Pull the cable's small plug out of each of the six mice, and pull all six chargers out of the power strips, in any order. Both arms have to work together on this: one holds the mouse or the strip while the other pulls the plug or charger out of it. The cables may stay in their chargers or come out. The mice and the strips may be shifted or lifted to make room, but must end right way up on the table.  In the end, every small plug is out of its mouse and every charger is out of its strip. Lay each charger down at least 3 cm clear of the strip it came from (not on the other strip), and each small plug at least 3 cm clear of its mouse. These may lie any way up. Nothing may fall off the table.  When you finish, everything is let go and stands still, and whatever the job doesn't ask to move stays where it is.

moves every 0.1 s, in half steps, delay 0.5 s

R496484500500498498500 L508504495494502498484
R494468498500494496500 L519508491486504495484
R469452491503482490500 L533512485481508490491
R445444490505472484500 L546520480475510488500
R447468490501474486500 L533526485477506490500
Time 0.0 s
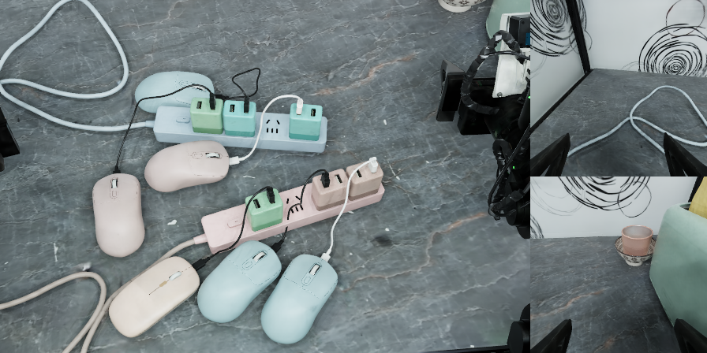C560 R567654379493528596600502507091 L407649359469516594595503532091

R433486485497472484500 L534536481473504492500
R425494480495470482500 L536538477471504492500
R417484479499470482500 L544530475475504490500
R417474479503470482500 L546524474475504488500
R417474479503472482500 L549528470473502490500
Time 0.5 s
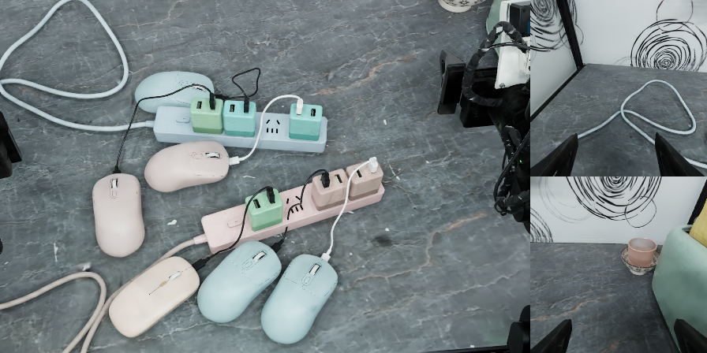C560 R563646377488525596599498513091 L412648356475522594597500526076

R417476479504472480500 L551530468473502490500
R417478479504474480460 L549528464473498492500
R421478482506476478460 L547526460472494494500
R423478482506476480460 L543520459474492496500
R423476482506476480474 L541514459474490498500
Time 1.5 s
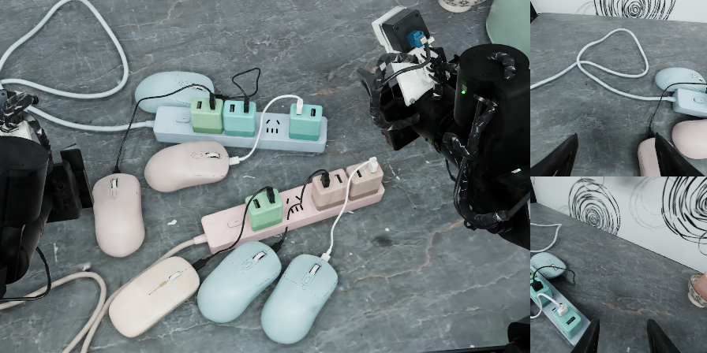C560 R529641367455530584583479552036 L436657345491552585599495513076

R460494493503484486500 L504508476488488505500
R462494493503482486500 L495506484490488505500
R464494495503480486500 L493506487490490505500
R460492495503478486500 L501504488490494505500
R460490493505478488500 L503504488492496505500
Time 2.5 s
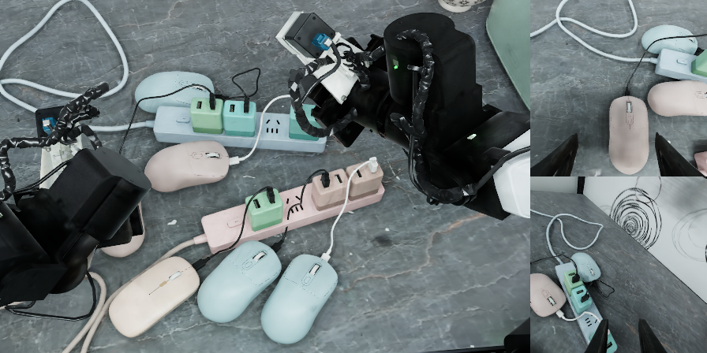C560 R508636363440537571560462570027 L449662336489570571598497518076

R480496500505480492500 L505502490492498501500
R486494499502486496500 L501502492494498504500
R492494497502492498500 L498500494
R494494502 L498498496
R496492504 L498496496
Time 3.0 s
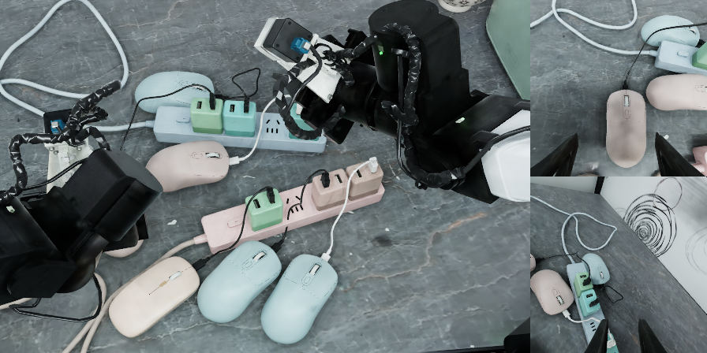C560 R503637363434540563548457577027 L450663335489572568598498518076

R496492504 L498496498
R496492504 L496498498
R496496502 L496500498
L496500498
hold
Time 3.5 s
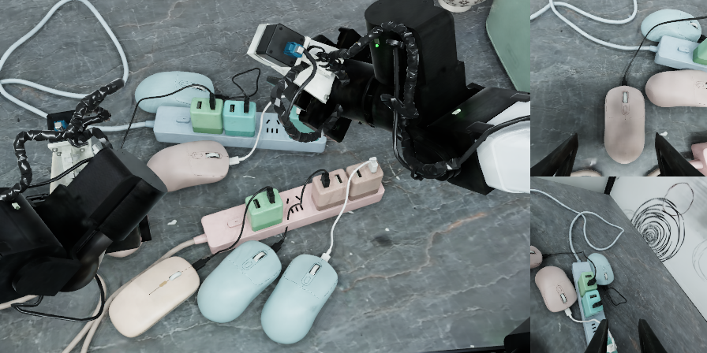C560 R502637362431542560542455579027 L451664334489574566598498519076

hold
hold
hold
L503502512507508489500
L506504523514518479500
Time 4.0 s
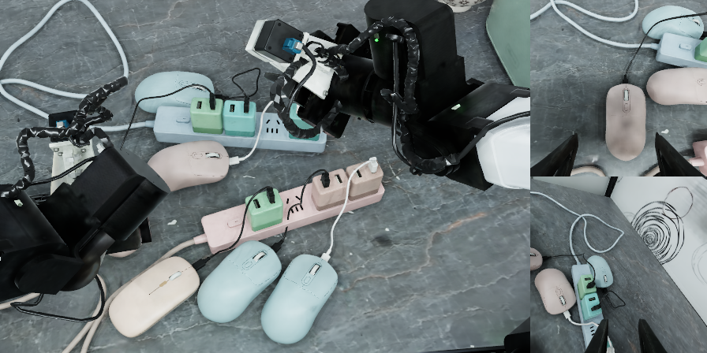C560 R501636363431541559541455579027 L451664333487575565598500519076

L515522533516524473500
L527536538516526471500
L538544525507516487500
L538546507500504502500
L527544492497494510500
L513540487497486512500
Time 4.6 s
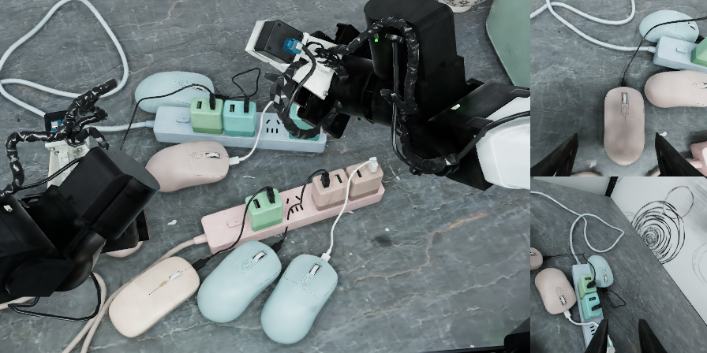C560 R501636363431541559541455579027 L450664335492573567598495517076

L498532496502484506500
L492528501504488502500
L490516503504492500500
L496506504504496498500
L494504502
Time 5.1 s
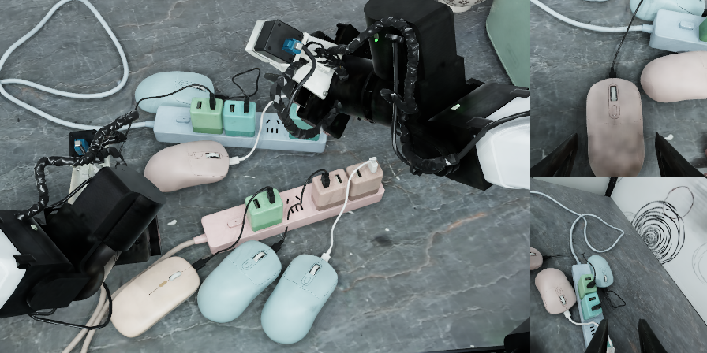C560 R501636363431541559541455579027 L454676335495575566599496511076

L494504500
R486508499500496498500 L494504500
R468514495500492496500 L494504500
R444520499505478490500 L492506497502498500460
R424518502511466489500 L492506497500498500460
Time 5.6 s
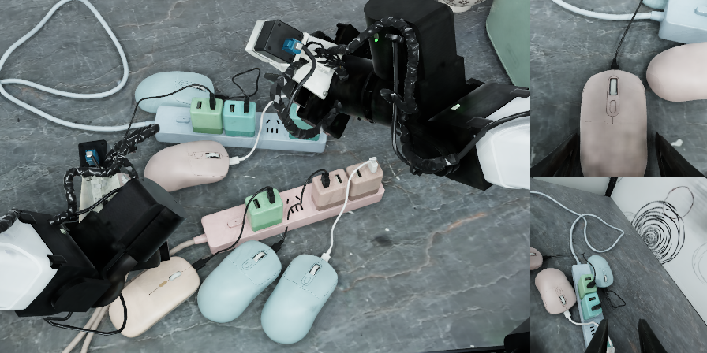C560 R501636363431541559541455579027 L454679335490575565599499516076

R411514507515458489500 L494496498502508500460
R405512504517454491500 L494488496504518502460
R422506498517460493500 L496484496504520502460
R425512488517456493500 L500480502506530500490
R423522480515454489500 L507476511510540499490
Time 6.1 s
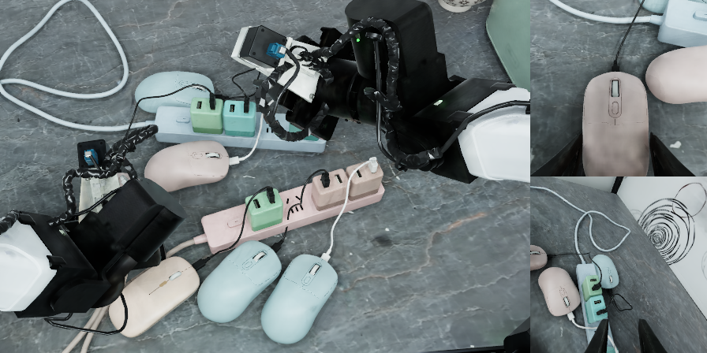C560 R496640363430545555535455582027 L454679335490574567599498517065

R437520479511462491500 L513476511510536497490
R440534469509460487500 L512470521514542495490
R445546459507456483500 L510466531517550493490
R437556457506450476500 L489458537519556493490
R438564449506448472500 L489448541521564494490
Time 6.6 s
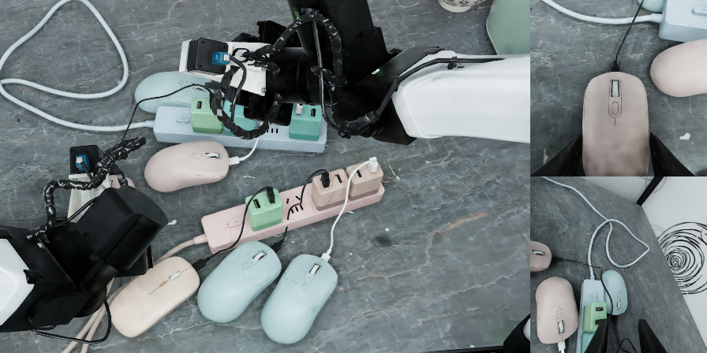C560 R481644366422547541512447584027 L451679334494573568600500509065

R446562447504446470500 L495442540525570494490
R454560450503448468500 L501444532526576496490
R459552457501448464500 L503456518528578498490
R467548459499450462500 L501462510530580498490
R471544462497450460500 L508468505534580497490
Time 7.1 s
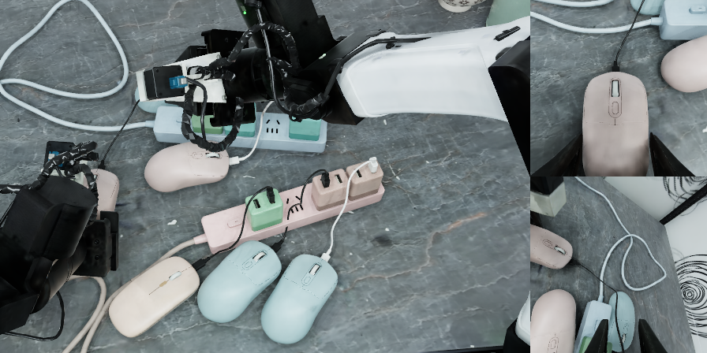C560 R468649364418552525487441580027 L443677336507571571600500491065

R477546460496450455500 L514470501536582497490
R488554451493460461500 L528472496535574495490
R501560442490470469500 L532464497535562495490
R513562439488480475500 L534456505535550495490
R508552452489486481500 L527456508533540495490
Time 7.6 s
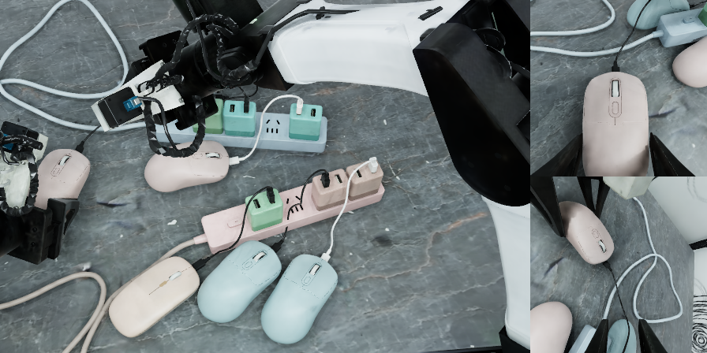C560 R456654362424564506456441568027 L432674341527566570594500465065

R503540466493490485500 L519462510527534494490
R498532472495492490500 L515464509524530496490
R496532474495494490500 L513464511522526496490
R496534474495494490500 L513466509521526494490
R500532476495494490500 L515470507519522493490
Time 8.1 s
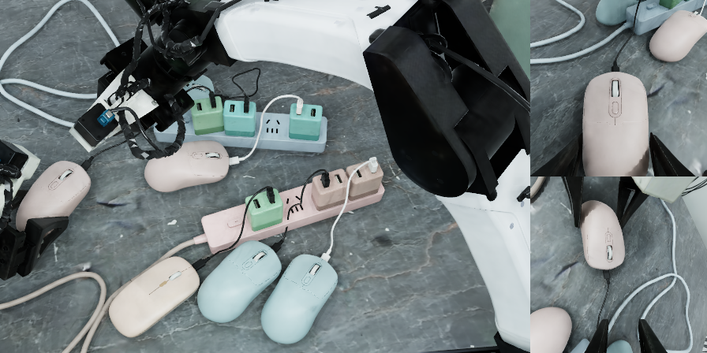C560 R450659357434575494436449557027 L431676338546561564580501441065

R504528478495496490500 L515470507517520493490
R507524483495498490500 L517468509517516493490
R507522485495498492500 L515468509515514491490
R507524485495498492500 L515470511513514491490
R507526483495498492500 L515470511513514491490
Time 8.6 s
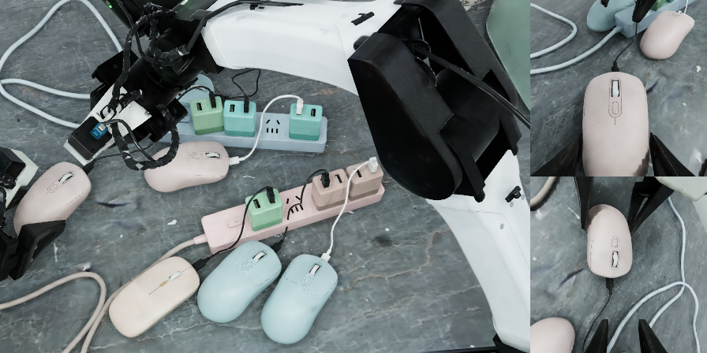C560 R448661355436576491433450555027 L431676337552558563575505434065

R507522485495498492500 L513472511513512493490
R507516489496498494500 L512478505508508495490
R504508494 L508488501504506496490
R504502498 L504492500
L502494502
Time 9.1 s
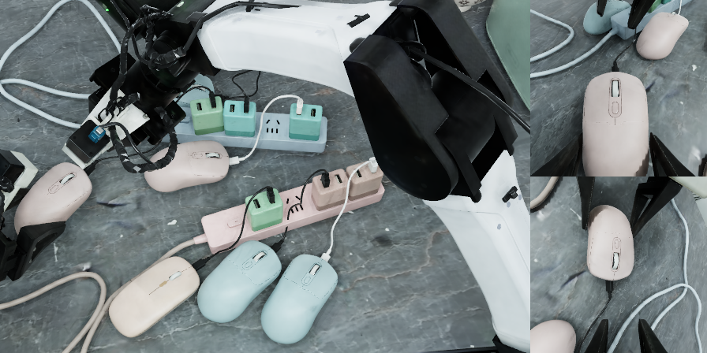C560 R448662354437577490432452555027 L431675337554556563573507431065

hold
hold
hold
hold
hold
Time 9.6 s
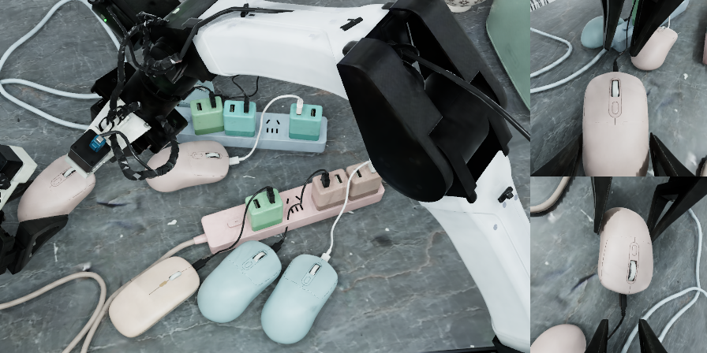C560 R449665352440579488430455555027 L433672338559552562569508428065

R490514499
R480530498502498500500 L500500502
R474538496
R470540496
R474518500
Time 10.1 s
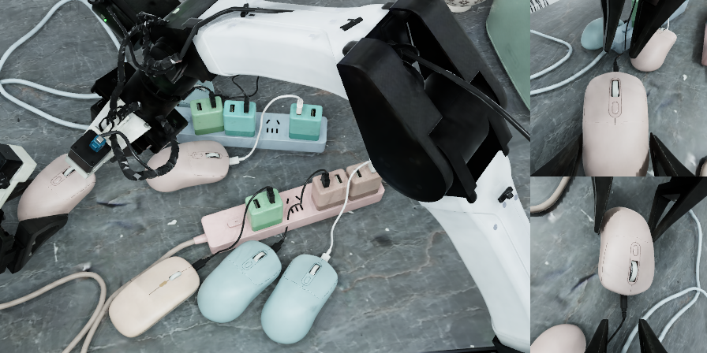C560 R449665352440579488430455555027 L433672338559552562569508428065

R480500504
R485492507 L498498504
R485492507 L496498504
R487492507 L498498502
R487494507 L498500502
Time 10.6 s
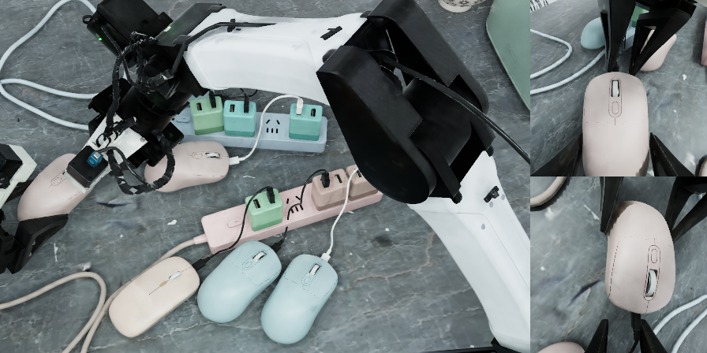C560 R447671351442580487428457554027 L433672338559552562569507428065

R490496505502500502473
R494498502500500502473
R500502498498500498492
R502504494
R502504494496500498495
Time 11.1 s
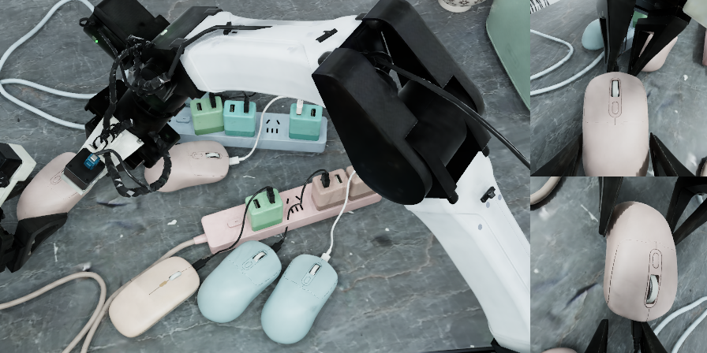C560 R446671351441580488428455554027 L433672339558552562569508428065

R502504494496500498495
R508502499 L498502496
R512500503 L496504494
R517498507 L489506487
R523496514 L482510480
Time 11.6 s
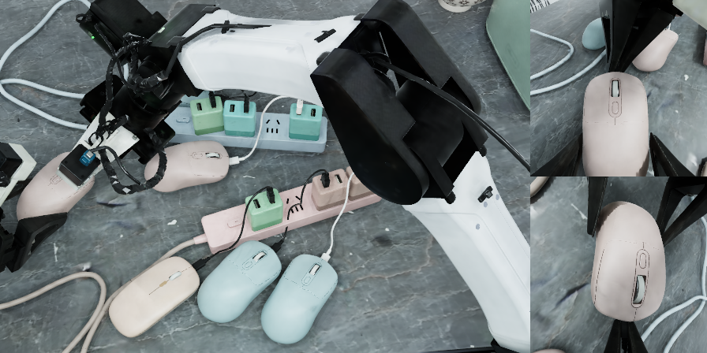C560 R445670352440579489429453553005 L433672339558552562570508429065

R525498514 L484512479
R527500516 L484516477
R530502521502502494495 L482520476
R534504525503504492495 L480524474494498502490
R536504529505504492495 L478526474492496503490
R539504533505506490495 L476528474492494503490
R543506538505508490495 L478528474490494505490
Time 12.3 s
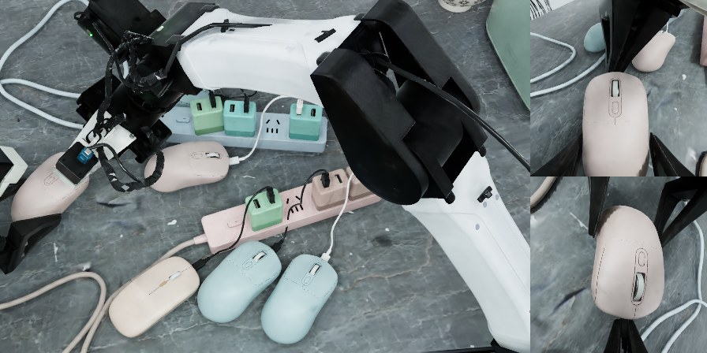C560 R443669351438577486429453553005 L431671338560549563569509428065

R545508542505508488495 L482528478488492505490
R547508544507510489495 L484530481488492505490
R548508546507510487495 L485530483486492505490
R548508546507512487495 L485530483486490505490
R548510546507512487495 L485530483484490505490
